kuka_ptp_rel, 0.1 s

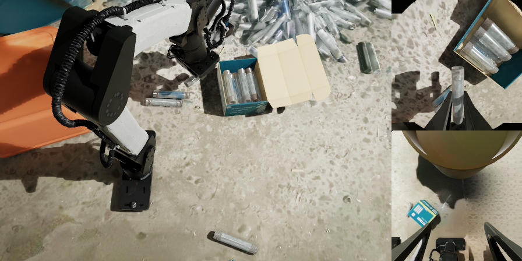R joints -12 78 97 -84 -6 -12, 277 -273 307, 44 0 -90, 1 -100 0, 94. L joints 62 83 55 -52 5 16, 144 465 91, 16 11 -98, 71 -71 4, 20. Camera 145 1 750, -1 42 -91, 100 3 0

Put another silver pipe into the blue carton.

L: PTP_REL {A1 -2.55, A2 0.89, A3 1.57, A4 -0.62, A5 -1.52, A6 -6.56}
L: GRIP(7.9)
